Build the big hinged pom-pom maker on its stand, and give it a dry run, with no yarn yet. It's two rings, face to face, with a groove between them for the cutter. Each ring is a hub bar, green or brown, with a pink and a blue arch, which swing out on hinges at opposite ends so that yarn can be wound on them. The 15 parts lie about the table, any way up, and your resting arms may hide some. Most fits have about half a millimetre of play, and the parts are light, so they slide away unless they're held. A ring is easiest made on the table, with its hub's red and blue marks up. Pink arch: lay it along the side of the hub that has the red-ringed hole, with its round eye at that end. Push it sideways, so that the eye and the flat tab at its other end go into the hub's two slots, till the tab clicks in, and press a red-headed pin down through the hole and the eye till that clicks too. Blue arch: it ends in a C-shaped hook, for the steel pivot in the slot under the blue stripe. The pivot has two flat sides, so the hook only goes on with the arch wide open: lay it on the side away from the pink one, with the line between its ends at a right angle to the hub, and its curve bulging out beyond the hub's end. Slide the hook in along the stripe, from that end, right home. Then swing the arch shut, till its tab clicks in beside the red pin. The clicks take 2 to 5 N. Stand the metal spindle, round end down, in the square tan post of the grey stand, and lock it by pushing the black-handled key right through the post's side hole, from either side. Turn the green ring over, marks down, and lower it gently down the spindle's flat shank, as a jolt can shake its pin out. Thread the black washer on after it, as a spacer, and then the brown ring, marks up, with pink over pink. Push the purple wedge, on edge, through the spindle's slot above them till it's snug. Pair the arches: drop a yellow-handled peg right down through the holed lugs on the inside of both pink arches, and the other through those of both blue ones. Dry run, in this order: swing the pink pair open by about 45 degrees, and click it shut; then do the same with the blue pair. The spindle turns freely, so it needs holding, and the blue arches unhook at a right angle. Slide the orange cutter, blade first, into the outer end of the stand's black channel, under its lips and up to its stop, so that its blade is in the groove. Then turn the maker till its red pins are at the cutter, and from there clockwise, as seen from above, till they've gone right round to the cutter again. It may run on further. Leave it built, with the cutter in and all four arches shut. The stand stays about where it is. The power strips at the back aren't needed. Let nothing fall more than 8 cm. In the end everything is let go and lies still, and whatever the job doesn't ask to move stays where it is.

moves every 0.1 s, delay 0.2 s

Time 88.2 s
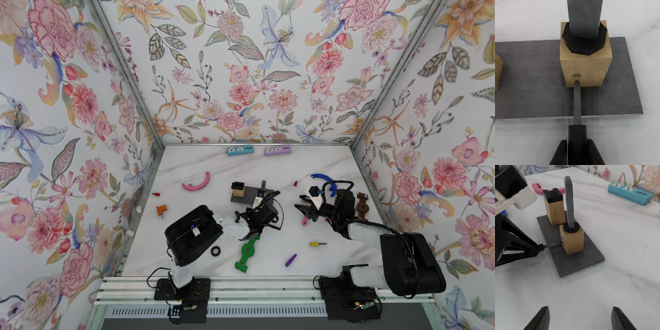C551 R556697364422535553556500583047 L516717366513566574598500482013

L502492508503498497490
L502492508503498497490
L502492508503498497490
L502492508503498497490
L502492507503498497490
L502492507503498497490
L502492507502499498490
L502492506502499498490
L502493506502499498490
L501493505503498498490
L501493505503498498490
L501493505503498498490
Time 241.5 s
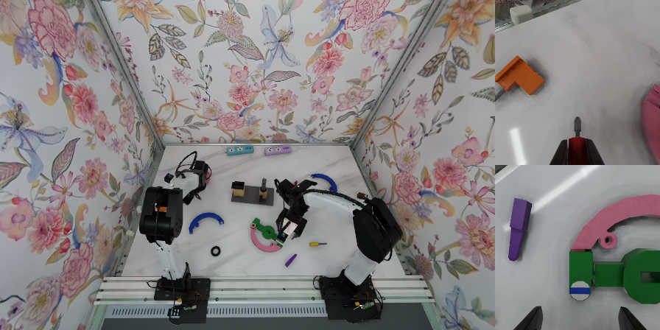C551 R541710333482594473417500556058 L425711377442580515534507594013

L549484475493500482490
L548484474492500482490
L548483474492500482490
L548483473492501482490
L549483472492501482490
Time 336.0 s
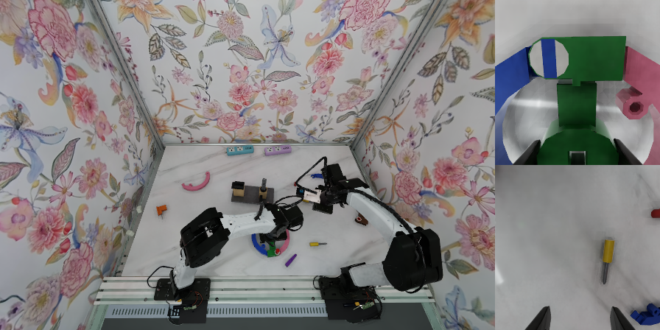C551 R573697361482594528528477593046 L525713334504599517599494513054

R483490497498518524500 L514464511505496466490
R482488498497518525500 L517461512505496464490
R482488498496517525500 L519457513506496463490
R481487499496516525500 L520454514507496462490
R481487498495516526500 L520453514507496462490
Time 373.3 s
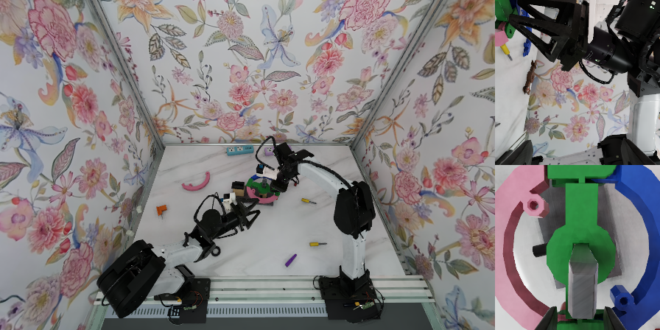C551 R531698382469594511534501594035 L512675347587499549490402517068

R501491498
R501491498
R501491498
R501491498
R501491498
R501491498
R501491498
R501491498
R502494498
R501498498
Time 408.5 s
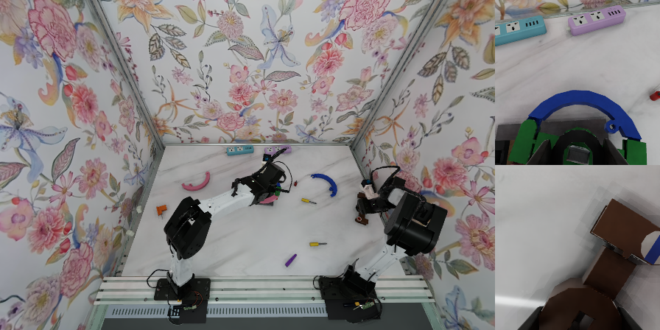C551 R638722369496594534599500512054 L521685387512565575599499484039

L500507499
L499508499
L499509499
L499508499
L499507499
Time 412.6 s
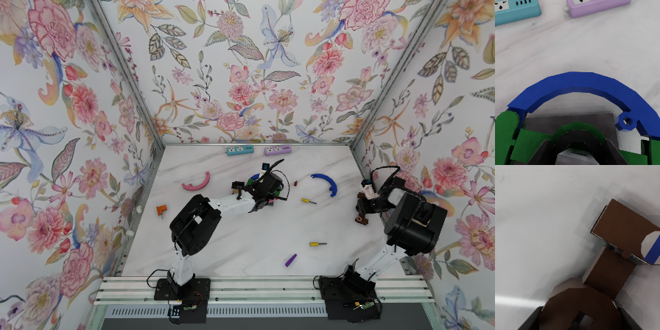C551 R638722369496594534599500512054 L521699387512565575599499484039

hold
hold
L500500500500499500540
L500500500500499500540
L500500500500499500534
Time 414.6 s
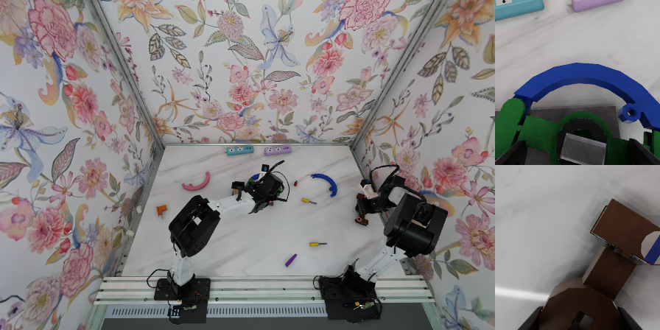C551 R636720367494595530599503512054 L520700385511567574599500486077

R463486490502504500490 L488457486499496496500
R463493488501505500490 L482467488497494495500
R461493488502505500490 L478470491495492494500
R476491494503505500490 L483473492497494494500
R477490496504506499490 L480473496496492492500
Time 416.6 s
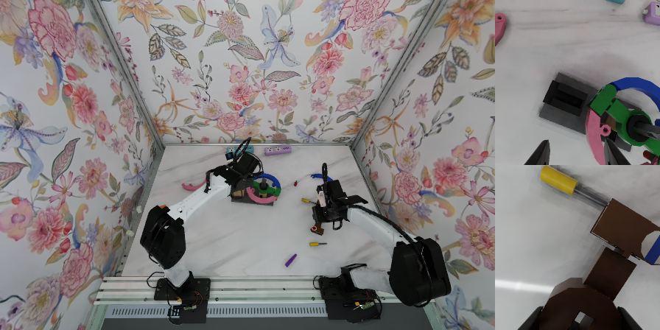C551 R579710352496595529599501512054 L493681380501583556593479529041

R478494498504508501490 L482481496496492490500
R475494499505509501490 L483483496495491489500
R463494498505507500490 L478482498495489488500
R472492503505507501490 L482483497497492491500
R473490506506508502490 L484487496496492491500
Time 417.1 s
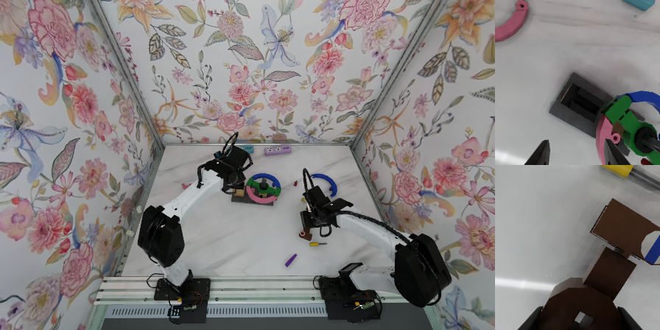C551 R566711346497596529599500512054 L485680381501587550586474544041

R471490505506509502490 L484488496495491490500
R461491501506507502490 L479487498494489489500
R470492503505506502490 L483488499496491491500
R472492504505507502490 L485492498495491491500
R470491503505508502490 L486496497493491491500
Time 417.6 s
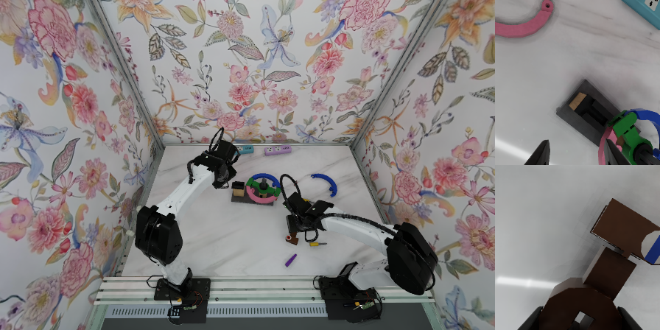C551 R552711343497596529599499511054 L476679383502589546576469558041

R460492500506507501490 L482497499492489490500
R469492502506506502490 L486497499494492492500
R471493502505507502490 L487499497494492492500
R470493502505507502490 L488500497493491491500
R461493501505506502490 L483500500493488490500
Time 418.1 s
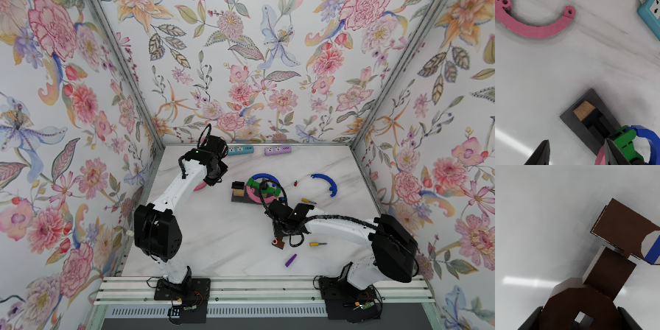C551 R539711339498596529600499509054 L469679384503591540564467569041

R469493501505505502490 L487499500494491492500
R471494502505506502490 L488500498494491491500
R469494501505506501490 L489500498494491491500
R461495500505506501490 L485501500493488490500
R470495500505505502490 L489499499495491492500
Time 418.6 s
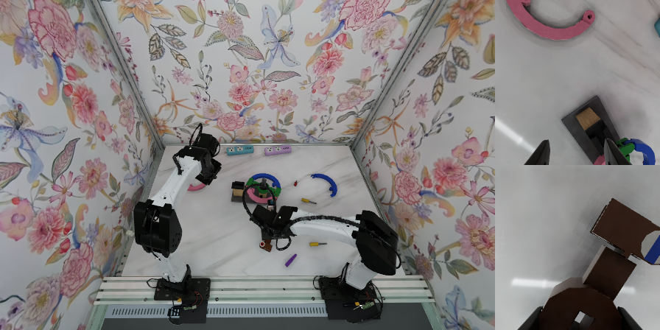C551 R526711336498595530600500507054 L463681386505594535552468579041

R472497501504506502490 L489501500494490491500
R471499500504506501490 L488503499493488490500
R468500502504506501490 L487503501493488490500
R473508501505504501490 L483508501492485488500
R484514503504504501490 L483509502491483487500
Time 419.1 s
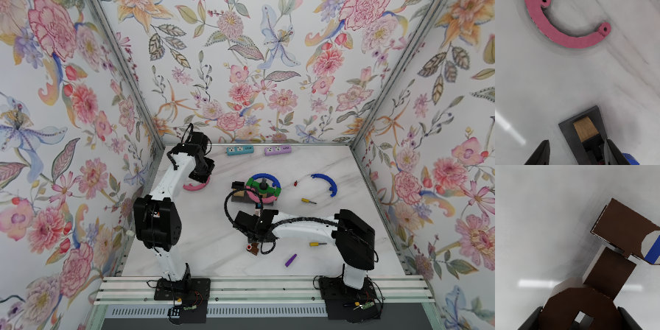C551 R513713333499595530600500504054 L457684388508595530536469588041

R492515506505504500490 L482512503490480485500
R494512509505504502490 L482514505490479485500
R495505509505503502490 L484516503490478484500
R497501509505502502490 L487516503490478484500
R499500508505502501490 L489517504490478484500
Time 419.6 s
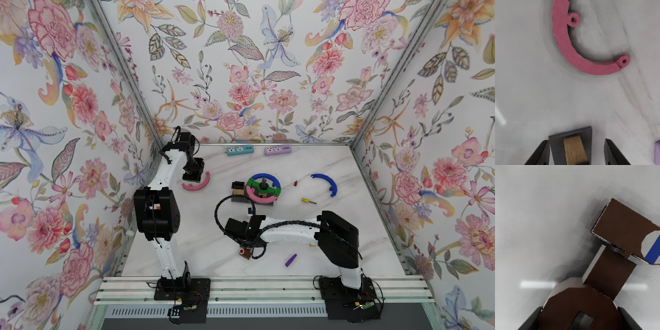C551 R508719331501596530600499503054 L448690391512596523512475596041

R500500508504502501490 L490519506490478484500
R500500508504502500490 L492521506490478484500
R501500507504502500490 L494521506491478484500
R501500507504502500490 L498512504494483487500
R501500507504502500490 L501508504496487489500
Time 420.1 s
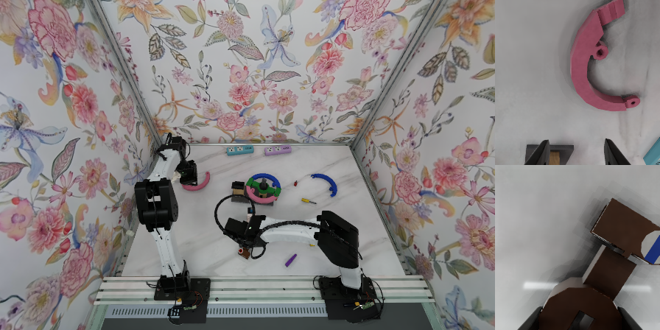C551 R506719332499595530600501502054 L440703394522596515479490597041

R501500507504502500490 L503506504497490491500
R501500507504502500490 L503508503497491491500
R501500506504501500490 L502510501497492492500
R501501505 L501507500497493493500
R501501503 L502506497497495494500
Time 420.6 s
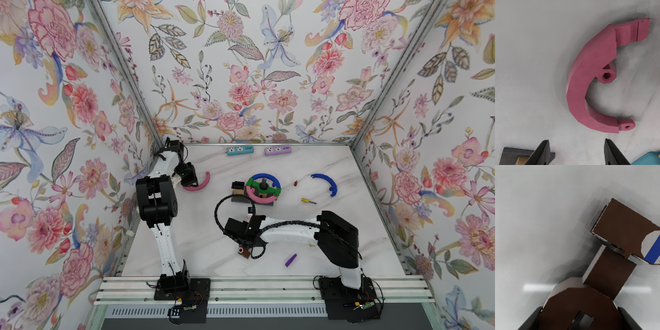C551 R507718333499595532600500501054 L439709397527595515463496593041

R500500502 L503508495497497494500
L504509494496498494500
L504511493496498494500
L504509492496498495500
L504506491496499495500
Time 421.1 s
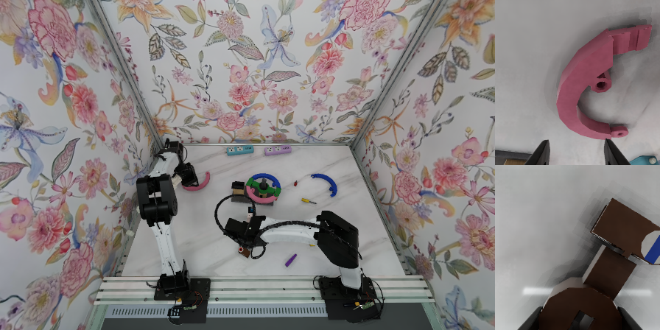C551 R507719333500594534600500501054 L439712399529594517459496591041

L504502491497499495500
L504501492497499495500
L504501491496499496500
L503500491496499496500
L503500491496500496500
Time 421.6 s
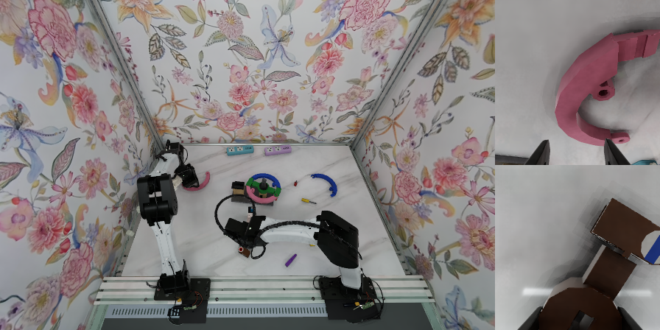C551 R507719333500594534600500501054 L439714399529594517458496591041

L503500491496500496500
L503500491496500496500
L503500491496500496500
L503500491497500496500
L503500491497500496500
L503500491497500496500
L503500491497500496500
L503500491497500497500
R500502500 L503500491497500497500
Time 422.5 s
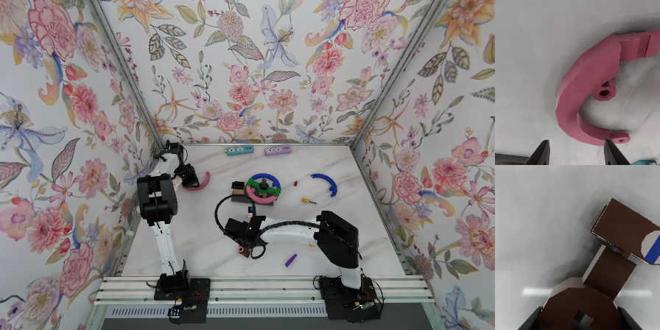C551 R507719333500594534600500501054 L439714399530594517457497590041

R500503500 L503500491497500497500
R500505500 L503500491497500497500
R500506500 L503500492497500497500
R499505500 L503500492497500497500
R499504501 L502499493497500497500
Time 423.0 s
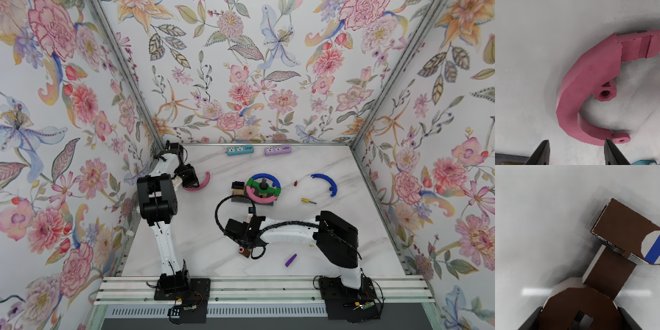C551 R507720333500594534600500501054 L439714399530594517457497590041

R498502501 L502499493497500498500
L501499493497500498500
L501499494
L501499495
L501499496
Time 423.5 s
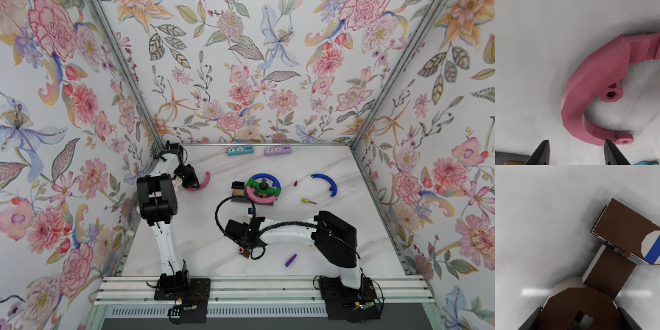C551 R507721333500594534600500501054 L439714398531594516457499590041

L501499496
L501499496
L501499496
L501499496
L501499496
L501499497
L501499498
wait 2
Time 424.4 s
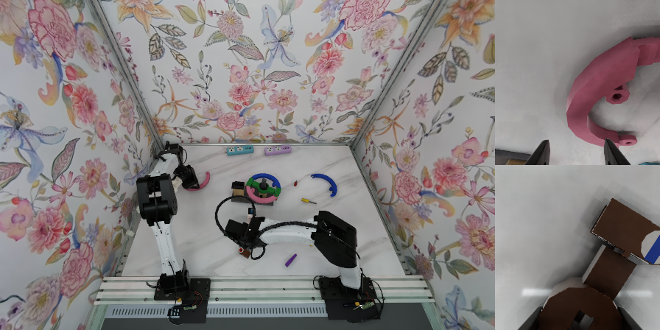C551 R507721334500594534600500501054 L440714397532594514457501590041

hold
hold
R500500500500500500538 L501505501501500500492
R500500500500500500538 L501510502501500500492
R500500500500500500532 L501511502
L501514501
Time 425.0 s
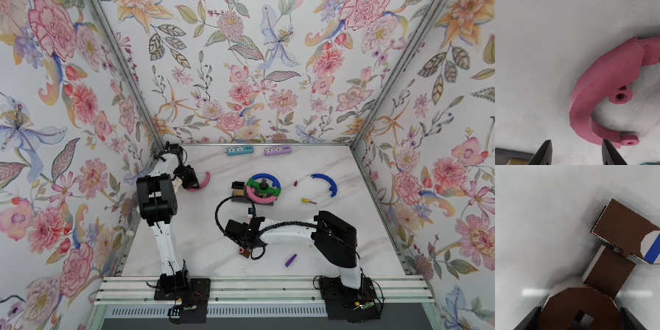C551 R507721334500594534600500501059 L440714397532594514457502590037

L502515501
L502515501
L502514501
L503513501
L503512501
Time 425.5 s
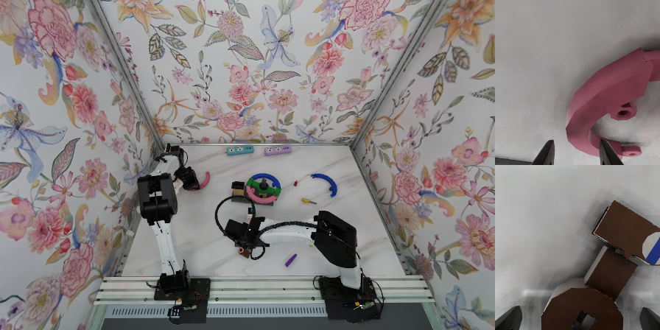C551 R507721334499594534600501501091 L440718397532594514457501590033

L503512501
L503509501
L503507500
L503505500
L503505499
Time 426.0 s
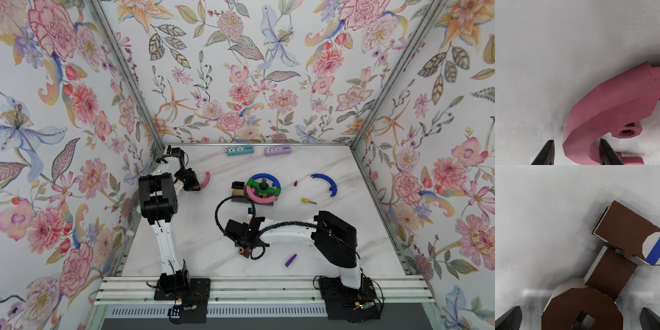C551 R507721334499594534600501501091 L440720398532593515457501590033

L503505499
L504505499
L504505499
L504505499
L503505499
L503505498
L502504499
L502503499
L502502499
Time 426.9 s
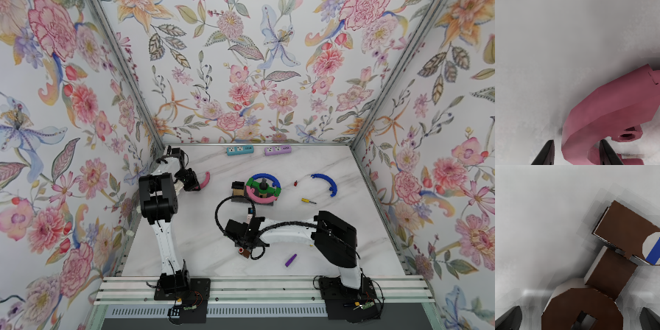C551 R507721334499594534600501501091 L440721398532593515457500590033

L502502500
L502502499
L502502500
L502502500
L502502500
L502502500
L502502500
L502502500
L501502499
L501502499
L501502499
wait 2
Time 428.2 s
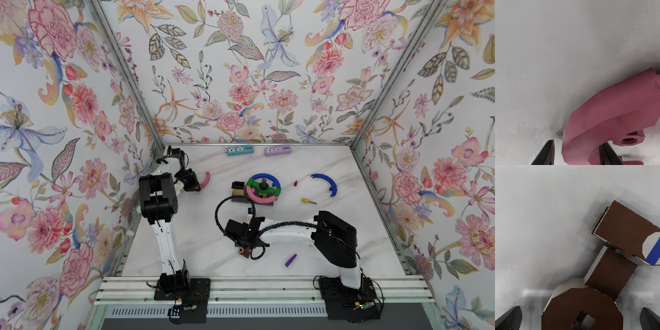C551 R507721334499594534600501501091 L440721398532593515457501590033

L500501499500500500467
L500501499500500500467
L500500499500500500482
L501500499500500500482
L500500499500500500482
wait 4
R500490500
R500481499
R499466498
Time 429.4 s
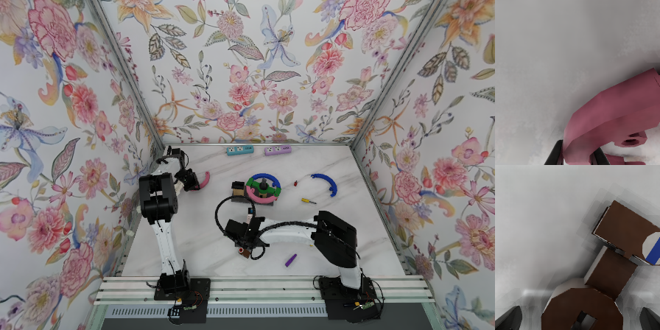C551 R507721334499594534600500501091 L440721398532593515457500590019

R497453497
R497450495500500503485
R499450491501500504485
R500464491500495501491
R501476493500490498500
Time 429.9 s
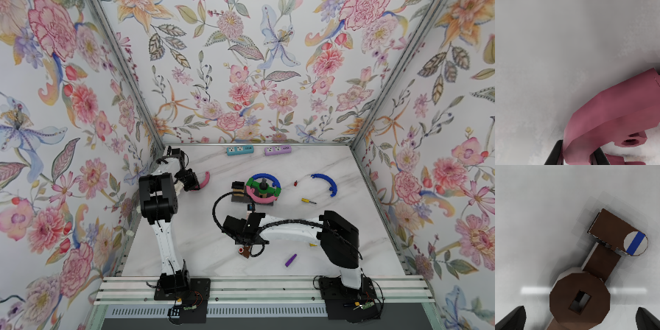C551 R507712333501594534600498501080 L440721398532593515457500590019

R500484496500477493500
R499487498500465490500
R496486498500451485500
R495486499500441482500
R495486499500435480500
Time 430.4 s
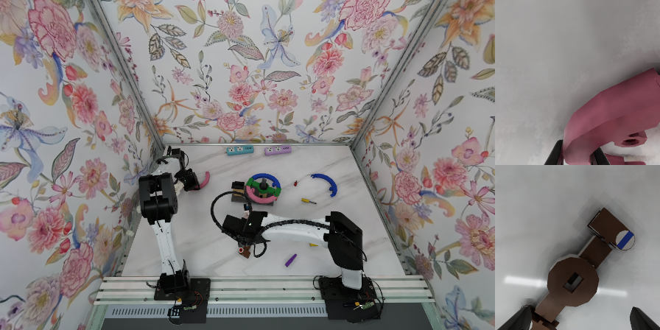C551 R508708331503594533597489522076 L440721398532593515457500590019

R494486499500431479500
R494486499500429479500
R494486499500429478500
R494486499500428478500
R494486499500428478500
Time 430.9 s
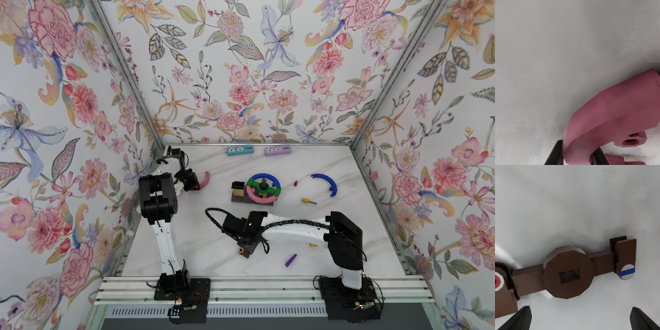C551 R508708331505594532549470582076 L440721398532593515457500590019

R494486500500428478500
R494486499500428478500
R494486500500428478500
R494486500500428478500
R494486500500433480500
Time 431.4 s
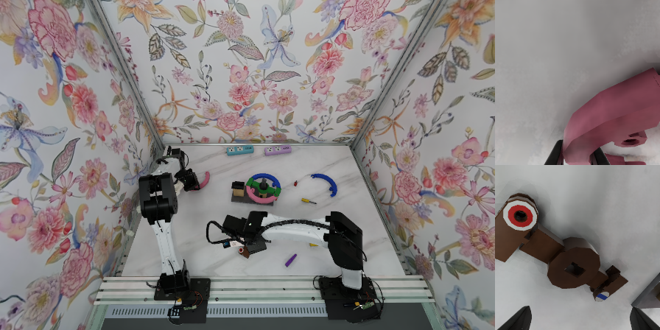C551 R508708331506594533463471588076 L440721398532593515457500590019

R494486500501438482500
R493486499501451487500
R494486499501462491500
R494488499503473495500
R494489500505480497500
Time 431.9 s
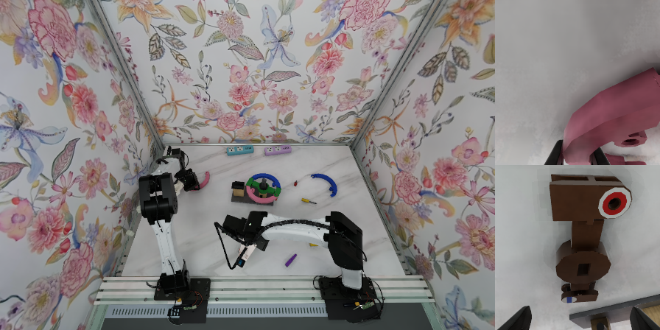C551 R508708331506594534409491541076 L440721398532593515457500590019

R494493500509481497500
R497497500512479495500
R498501501512481495500
R497499504511483497500
R494497506510487500500
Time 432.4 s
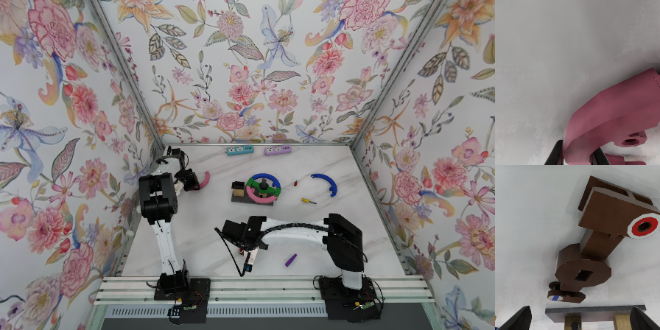C551 R508710331505591541401499516076 L440721398532593515457500590019

R494494506508490501500
R494494504506493502500
R494494503505495503500
R496497503504496502500
R497498502503496502500
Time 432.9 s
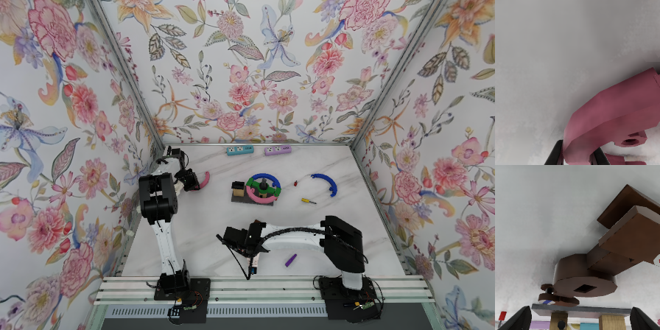C551 R508713332504588548400502504076 L440721398532593515457500590019

R497496501503497502500
R497495500502497502500
R498494500502498502500
R498494500502498501500
R499494500
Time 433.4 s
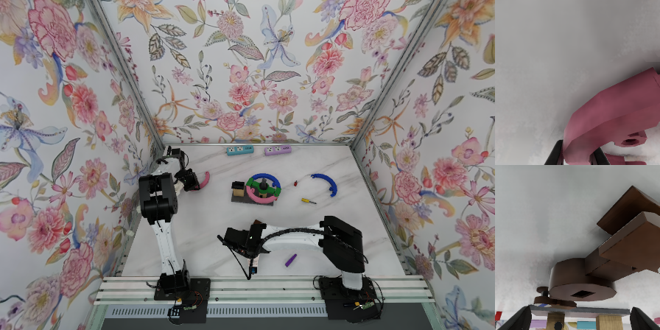C551 R507715333502587550400502502076 L440721398532593515457500590019

R499494500
R499494499
R499494499
R499494499
R499494500
R499494500
R499494500
R499494500
R499500501501499501492
R499505503501499501492
R499506502
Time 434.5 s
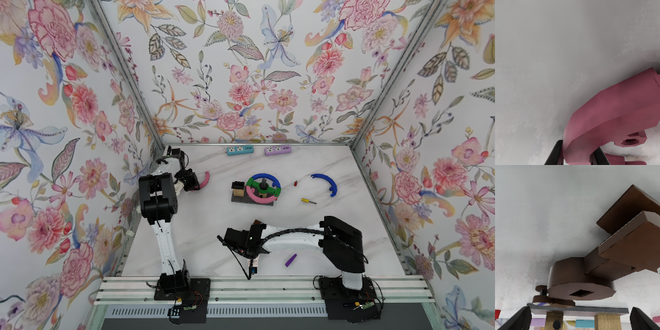C551 R507715333502586550400502501074 L440721398532593515457500590019

R499508503
R499509504
R500512504
R501514504
R501515503
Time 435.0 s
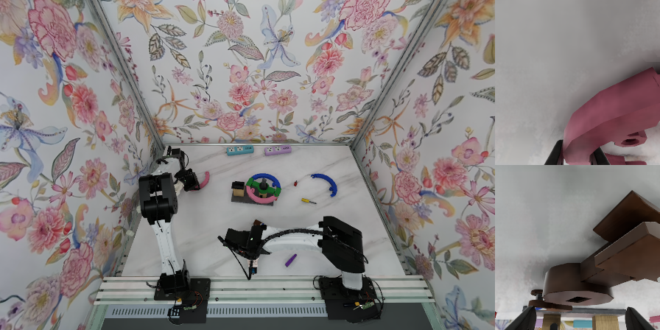C551 R507716333500586551400500499068 L440721398532593515457500590019

R501515504
R502516504
R502514504
R503512503
R503510503
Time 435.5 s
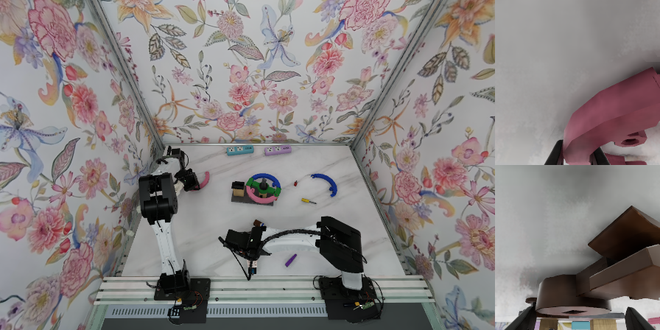C551 R506718333499586552400499499068 L440721398532593515457500590019

R503509503
R504509503
R504509503
R504509502
R504509502
R504509503
R504509503
R504509503
R504509502
R504509502
R504508502
R503506502
R503506502
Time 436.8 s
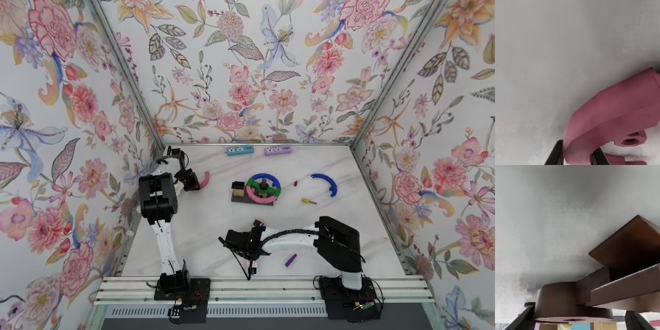C551 R506719334499586552400499499068 L440721398532593515457500590019

R503506502
R503506501
R503506501
R503506501
R503506501
R503506501
R503505501
R502503501
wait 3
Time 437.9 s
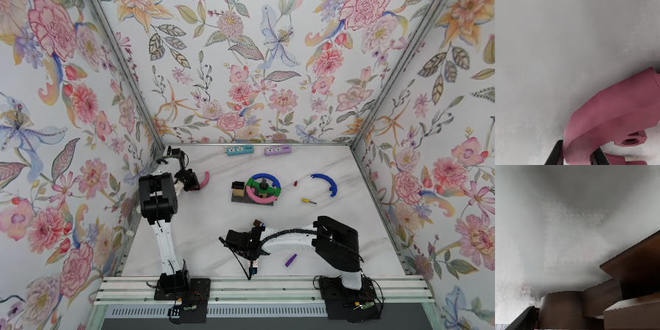C551 R507721334500586551400501499068 L440721398532593515457500590019

R500500501500500500460
R500500501500500500460
R499500500500500501460
R499500500500500501460
R499500500500500501460
hold
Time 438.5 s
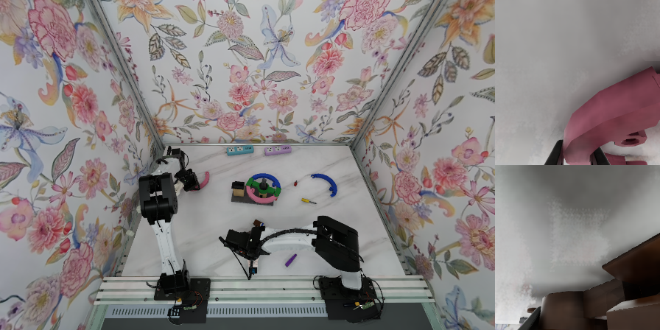C551 R507721334500586551400501499054 L440721398532593515457500590019

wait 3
R500493499
R501486499
R495474497500499500490
R488461495500498500490
R476462491500496501490
R469469489501495503490
R471482485500494501490
R480493486499495498490
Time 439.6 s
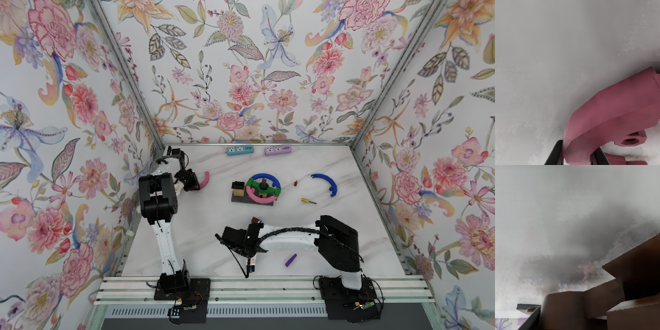C551 R503714334499586552400500498054 L440721397532593515457500590019

R486501491499497497490
R490503493
R490503494500498500490
R489502493
R487500494500498502490
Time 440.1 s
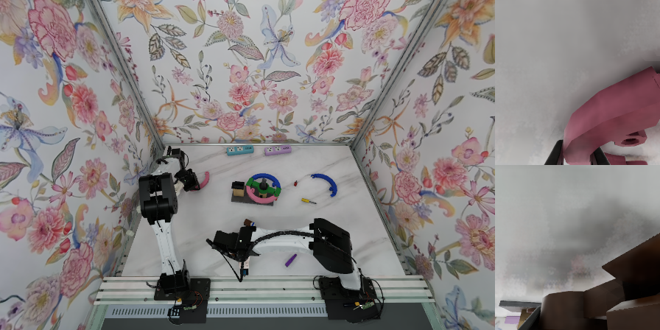C551 R497714331498586551400501494054 L440721397532593515457500590019

R489501495
R490502496
R491502497
R492501496
R494501496
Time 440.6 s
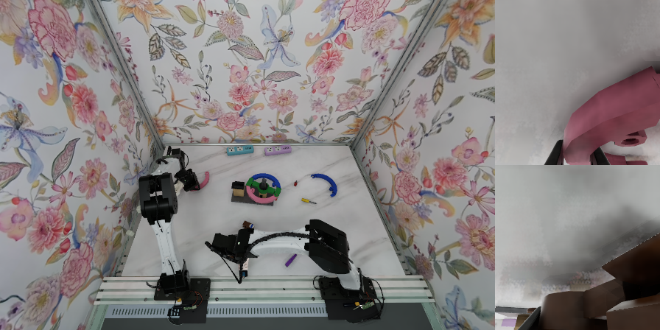C551 R496717330498586551400501493054 L440721397532593515457500590019

R495500496
R496500496
R497499495
R497499495
R497499495
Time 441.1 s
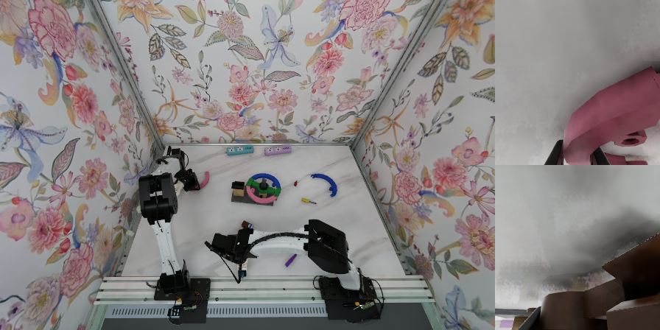C551 R495717331496586551400500493054 L440721397532593515457500590019

R497499495
R497499495
R497499496
R498499497
R498498499
R498498500
R498498500
R498497500
R498497500
R498497500
R498497500
R498497500
R498497500
R498499500
R498501500
R498504499
R498507499
R498507499
R498508499
